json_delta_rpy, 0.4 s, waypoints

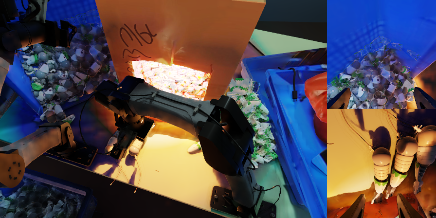R 101 75 458, 0 0 -100, 16 99 0, 48. L 270 361 687, 86 4 -51, 3 -100 -2, 92. Camera -131 -88 1107, 47 15 -87, 30 -95 0

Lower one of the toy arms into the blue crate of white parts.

{"right": {"position": {"x": -3.2, "y": -7.3, "z": -62.1}, "rotation": {"roll": -0.7, "pitch": 0.3, "yaw": 1.9}, "grip": 0.51}, "left": {"position": {"x": 0.0, "y": 0.0, "z": 0.1}}}
